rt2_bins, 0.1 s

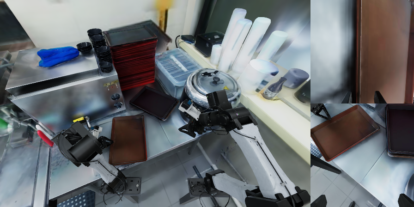R 219 -80 293, 32 62 -72, 89 -46 -1, 86. L 225 334 31, 43 -56 -71, 13 -74 66, 30. Camera -122 64 829, 65 -1 -76, 1 -100 2

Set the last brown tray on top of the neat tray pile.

0 128 128 128 128 128 128 20 129 127 126 128 128 128 174
